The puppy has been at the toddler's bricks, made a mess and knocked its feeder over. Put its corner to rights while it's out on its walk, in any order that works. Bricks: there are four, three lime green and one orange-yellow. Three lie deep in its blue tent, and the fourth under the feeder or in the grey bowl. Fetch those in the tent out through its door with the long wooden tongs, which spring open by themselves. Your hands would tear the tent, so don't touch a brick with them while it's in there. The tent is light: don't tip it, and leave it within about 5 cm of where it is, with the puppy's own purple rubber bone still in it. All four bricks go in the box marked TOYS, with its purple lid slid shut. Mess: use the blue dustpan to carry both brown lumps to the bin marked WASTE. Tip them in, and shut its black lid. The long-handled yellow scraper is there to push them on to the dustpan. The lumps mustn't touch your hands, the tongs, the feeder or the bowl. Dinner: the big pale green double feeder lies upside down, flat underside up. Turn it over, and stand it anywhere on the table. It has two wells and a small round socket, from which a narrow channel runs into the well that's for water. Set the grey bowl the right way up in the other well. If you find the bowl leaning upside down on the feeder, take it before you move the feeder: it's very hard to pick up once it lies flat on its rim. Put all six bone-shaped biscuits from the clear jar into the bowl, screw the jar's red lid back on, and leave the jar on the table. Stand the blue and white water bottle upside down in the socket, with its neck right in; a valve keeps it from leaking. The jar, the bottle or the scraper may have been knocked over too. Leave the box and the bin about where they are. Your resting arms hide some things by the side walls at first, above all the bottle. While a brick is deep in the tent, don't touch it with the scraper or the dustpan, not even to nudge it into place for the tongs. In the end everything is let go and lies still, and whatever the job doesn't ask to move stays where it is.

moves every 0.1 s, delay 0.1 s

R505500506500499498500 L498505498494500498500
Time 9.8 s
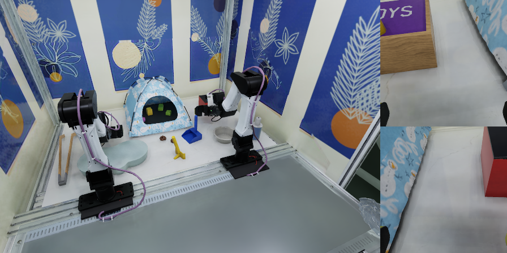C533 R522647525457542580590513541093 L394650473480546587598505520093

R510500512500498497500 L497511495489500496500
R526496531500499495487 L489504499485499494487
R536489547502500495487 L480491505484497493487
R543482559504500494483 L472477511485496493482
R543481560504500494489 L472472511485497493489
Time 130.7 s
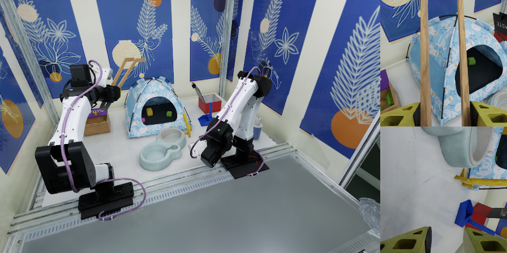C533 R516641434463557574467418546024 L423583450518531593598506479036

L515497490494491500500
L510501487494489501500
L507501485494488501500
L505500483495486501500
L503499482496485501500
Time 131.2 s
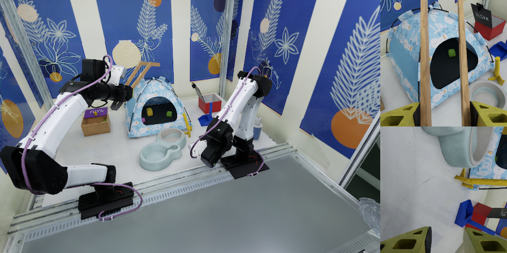C533 R516641434463557574467418546024 L437582444524540589596506472036

L502501482496484501500
L500503483496483501500
L499505485496482501500
L498505486497482500500
L500510489496481501500
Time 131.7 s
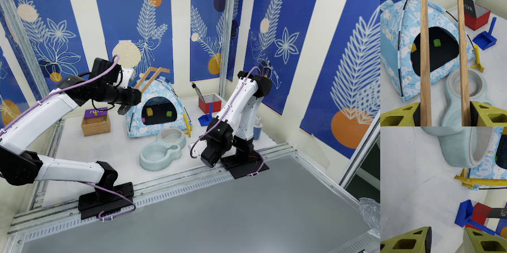C533 R516641434463557574466418546024 L448582432526546585595503469036

L502513490495482502500
L503515490495482502500
L502515490495481502500
L501516490496481502500
L501516491496481502500
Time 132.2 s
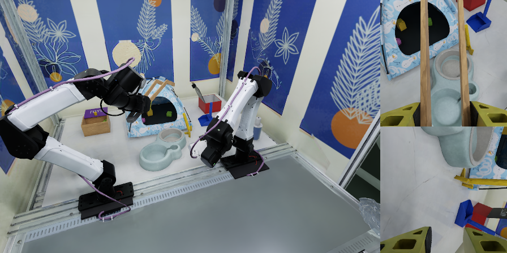C533 R516641434463557574466418546024 L457589424521557579596500474036

L501518493496481503500
L503518494497482503500
L505518497497483503500
L507519498497484503500
L509519502497483503500
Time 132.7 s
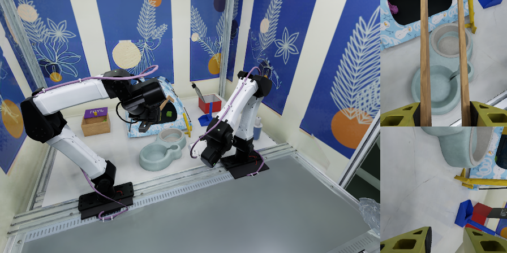C533 R516641434463557574466418546024 L465599419509569572599500487036

L512522504496484503500
L512525509496484504500
L510524512497484505500
L507519515499485504500
L506515516500487504500
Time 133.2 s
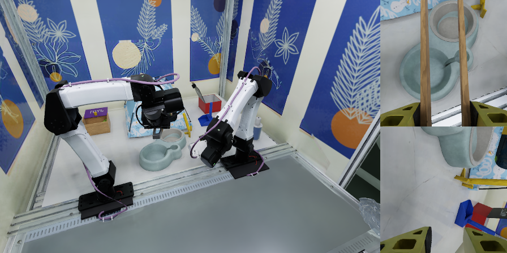C533 R516641434463557574466418546024 L472609419497578563600501503036

L502509514502490504500
L500504513504492504500
L498501511505495504500
L496499511506496505500
L495499511507496505500
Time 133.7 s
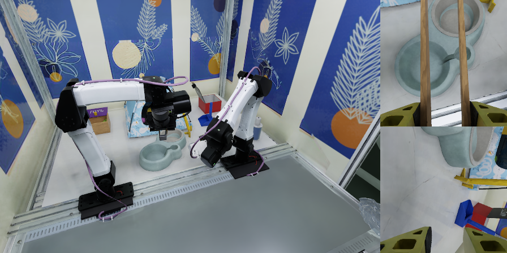C533 R516641434463557574466418546024 L474613420492581558599501511036

L495499510507496505500
L495499510507497505500
L495499510507497506500
L495498510507497505500
L495497510506498504500
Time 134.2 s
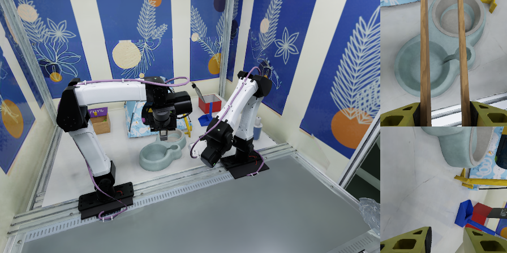C533 R516641434463557574466418546024 L475613421491580559599502512036

L494495508506499503500
L495495506504499503500
L497497503503500502500
L497499500
L498500499
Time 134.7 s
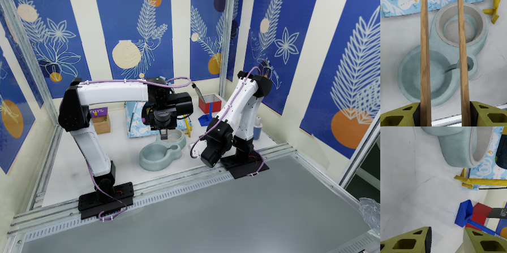C533 R516641434463557574466418546024 L474612423488577563599503514036

L498501498
L498501498
L498501498
L498501498
L498501498
L499501498
L499501499
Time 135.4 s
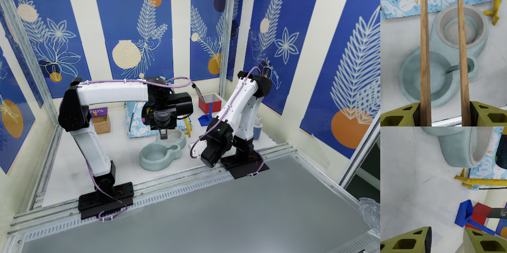C533 R516641434463557574466418546024 L474612423488576563599504514036

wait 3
L503502506501502499500
L506503513503503498500
L506508527505503497500
L505511538506503496500
L503511545506503495500
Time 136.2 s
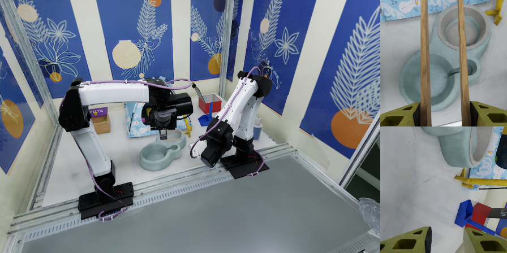C533 R516641434463557574466418546024 L473615427486576563599507514036

L504509548506504494500
L506509548506504493500
L508511547505505493500
L508514545504505493500
L509517545504504493500
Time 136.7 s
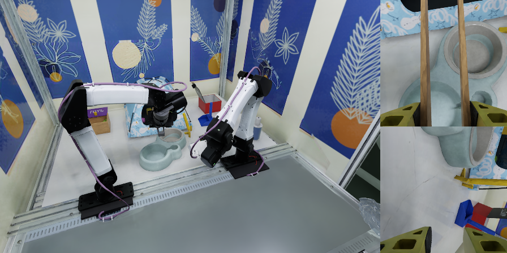C533 R516641434463557574466418546024 L468622443483574565598508516036

L507517545504502494500
L507518547504499495500
L506512549504496496500
L505507550505493496500
L506498553507491495500
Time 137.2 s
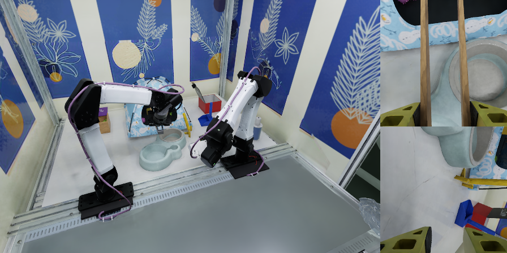C533 R516641434463557574466418546024 L463630457478575563597511521036

L508488557510490494500
L507485558511490494500
L505486556511489495500
L503489549510490496500
L503490543509491496500
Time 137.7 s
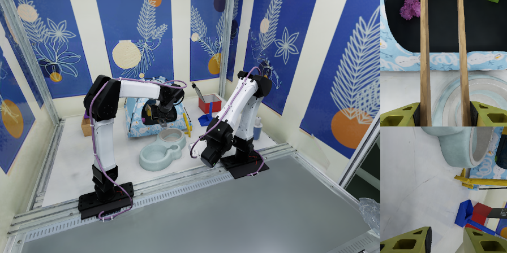C533 R516641434463557574466418546024 L463631474470573561594511534036

L503491532508494496500
L503492525507495496500
L503493518506497497500
L503494515506497497500
L503494513505498497500
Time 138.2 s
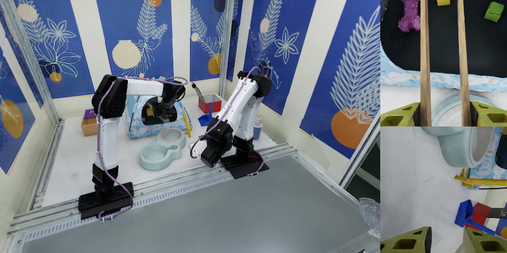C533 R516641434463557574466418546024 L463630481467571562592508539036

L502495513505498497500
L503495513505498497500
L503495512505498497500
L503495511505498497500
L503495509505499497500
L503495508504499497500
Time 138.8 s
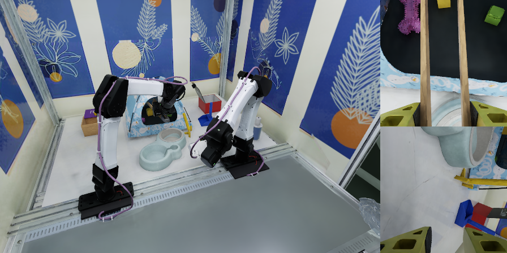C533 R516641434463557574466418546024 L463629483467571563591507540036

L503497505503500498500
L502498503
hold
hold
hold
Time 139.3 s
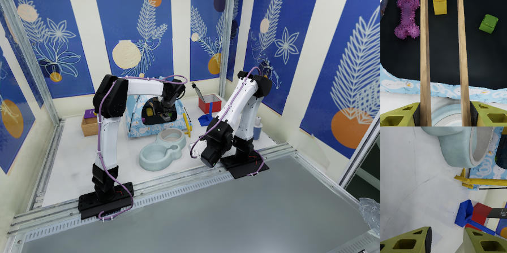C533 R516641434463557574466418546024 L463628485468569565591504541036

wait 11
L500503492
L500505485499500501500
L501506482
L502502482499500500500
L503494487
L502491490
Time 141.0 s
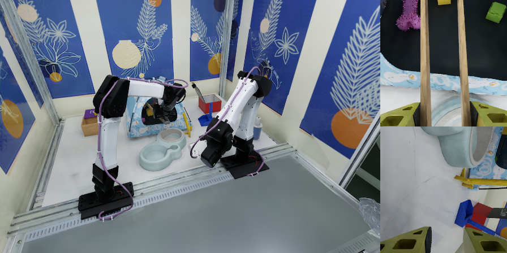C533 R516641434463557574466418546024 L463632482467570563591507541036

L499491491
L499491491
L500493492
L500495494503500498500
L501502495503500498500
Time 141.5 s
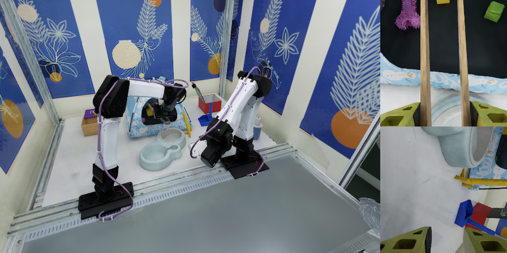C533 R516641434463557574466418546024 L464632481467570563591506541036

L501509498503500498500
L504512500503500498500
L505513502504500497500
L505515502504500498500
L504518501503500498500
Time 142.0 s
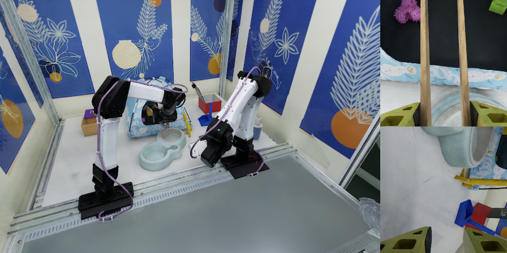C533 R516641434463557574466418546024 L463637480467570563591506541036

L504516501
L504516501501500499500
L504513501
L504512500
L503512499
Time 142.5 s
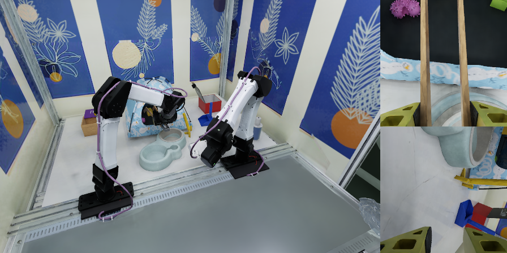C533 R516641434463557574466418546024 L463641480468570564591505541036

L503511499
L503510500
L503510500
L503510499
L503509499
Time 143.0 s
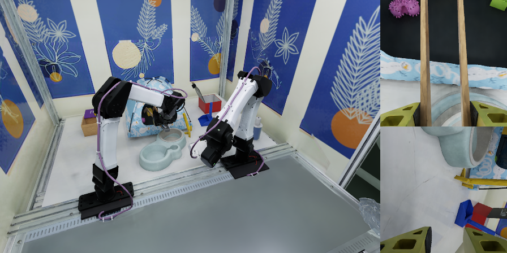C533 R516641434463557574466418546024 L463642480468569564591504541036

L502507499
L501503500
hold
hold
hold
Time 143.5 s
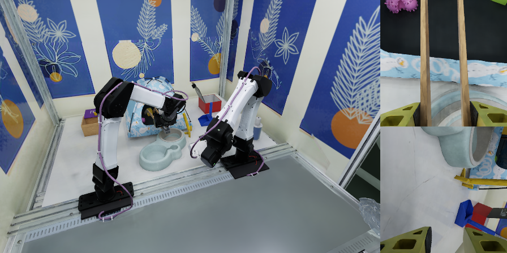C533 R516641434463557574466418546024 L463644480468570564591504541036

hold
L499500500499500501490
hold
L499500500499500501482
L500500500499500501484
L500499500500500501485
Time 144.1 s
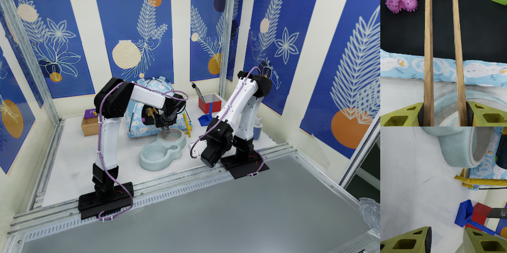C533 R516641434463557574466418546024 L463644480468570564591505541031

L500499500500500500485
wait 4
L499493498
L498488496
L498477495500500498490
L499465493501501497490
L502458484501505495490
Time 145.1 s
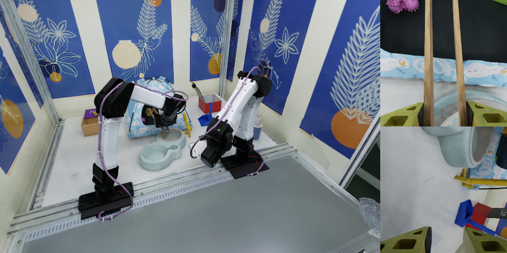C533 R516641434463557574466418546024 L463644480467570564591506541031

L505454475501508494490
L509458463500513493490
L508470453497516496490
L504483446493517499490
L503488445492516500490
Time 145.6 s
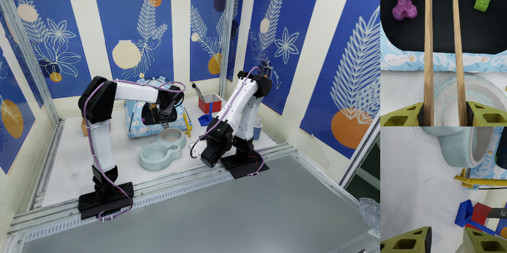C533 R516641434463557574466418546024 L465630469478570568595500531031

L501485447493512500490
L498482447494509500490
L497479449496504500490
L495477449497500500490
L494476451
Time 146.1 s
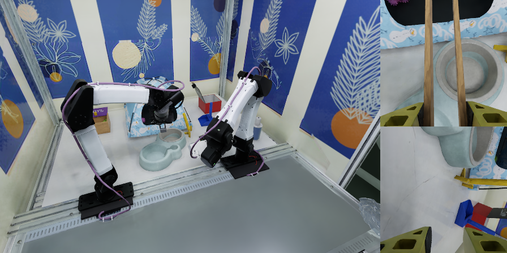C533 R516641434463557574466418546024 L469623450487574566599502517031

L494470454500496499490
L494465456503495498490
L493465456503495498490
L491467459504498499490
L489468463505500500490
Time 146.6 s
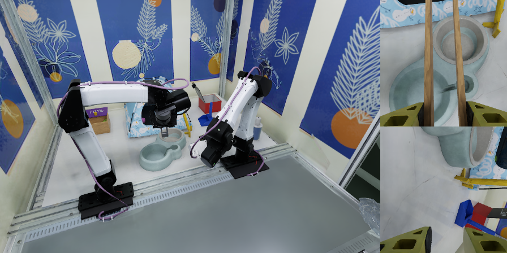C533 R516641434463557574466418546024 L474615432490575565599501514031

L483467471507504501490
L478465477509508501490
L472463486512511501490
L469463491513514501490
L468467498514514503490
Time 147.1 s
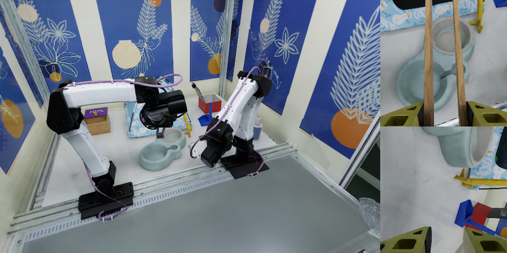C533 R516641434463557574466418546024 L473605421500570572600497503031

L469473502513514506490
L473476507513514507490
L477476510513514506490
L481474513513513503490
L485472516514512501490
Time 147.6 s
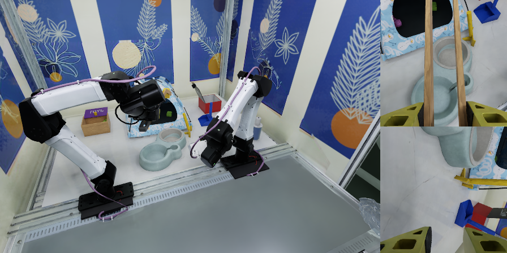C533 R516641434463557574466418546024 L463595421512560579599499485031

L487472519514512500490
L489473519514512499490
L490475519512512497490
L494475518512514496490
L495477518511514495490
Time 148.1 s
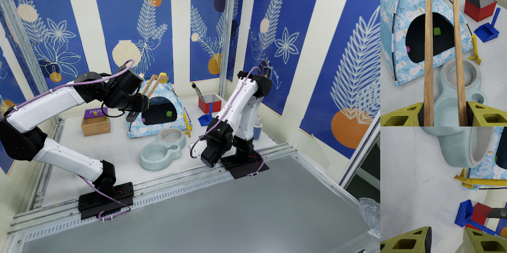C533 R516641434463557574466418546024 L453586428518549585597503478031

L498477518512515495490
L498476519513515494490
L499475519514515493490
L497473520515514493490
L497471521516514493490
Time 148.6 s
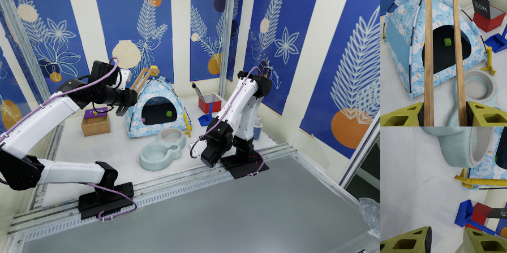C533 R516641434463557574466418546024 L441584436518544588598503478031

L495472523517513494490
L494472523518512495490
L492475523518512497490
L490477523518511498490
L485482521518509499490
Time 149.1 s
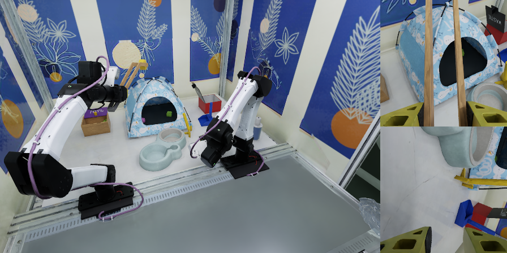C533 R516641434463557574466418546024 L430583444516539591598500482031

L483484518517508501490
L479489513517506502490
L476492510516505503490
L469504503514503505490
L464511498513501506490
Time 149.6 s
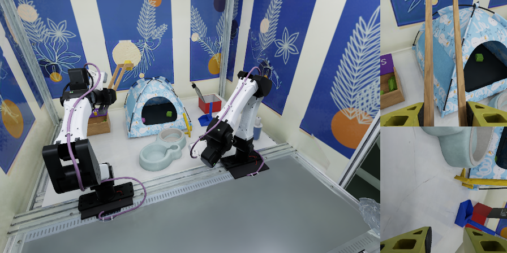C533 R516641434463557574466418546024 L413590451509535593600497492031

L461520492510500507490
L460525489508500508490
L461528485505500509490
L462530483502501509490
L465531481500503509490
